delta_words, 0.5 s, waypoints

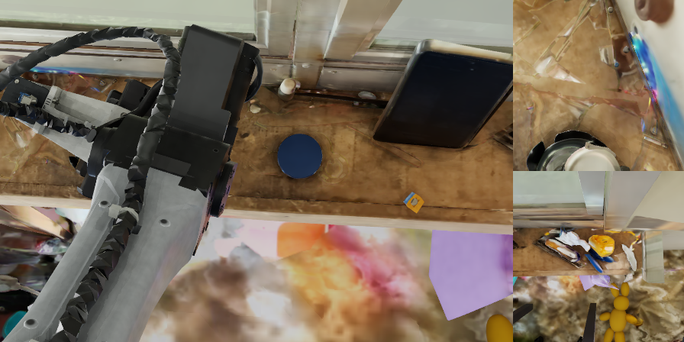R 382 407 8, 3 88 46, 100 1 -7, 93. L -131 699 114, -50 82 29, 40 -8 91, 33. Camera 726, 1 99 11, 100 -1 0

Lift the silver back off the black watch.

R right 0 L left 7 up 19 away 2 tipaway 1 tipleft 1 close 4
